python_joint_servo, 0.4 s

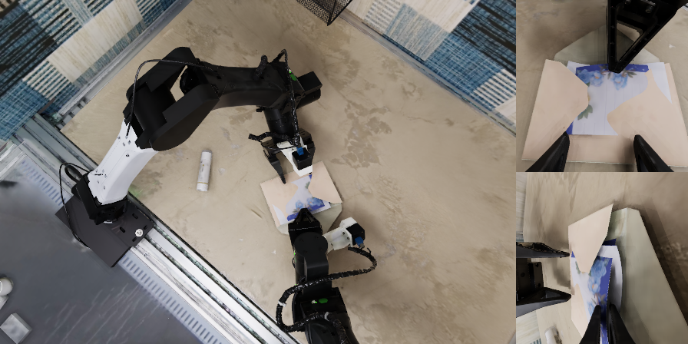R joints 49 97 26 31 11 82, 267 -42 22, 63 45 -64, -34 -58 -74, 9. L joints -20 134 94 -58 53 102, 329 35 22, -38 -71 -59, -88 47 0, 60. Camera 142 -2 771, 17 14 -98, 64 -77 1
right.servo_j([0.847, 1.693, 0.458, 0.542, 0.185, 1.436])
right.gripper.move(0.009)
left.servo_j([-0.356, 2.346, 1.642, -1.016, 0.924, 1.788])
left.gripper.move(0.060)

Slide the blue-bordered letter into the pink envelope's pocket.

right.servo_j([0.848, 1.694, 0.462, 0.542, 0.194, 1.443])
right.gripper.move(0.006)
left.servo_j([-0.367, 2.358, 1.633, -1.007, 0.890, 1.788])
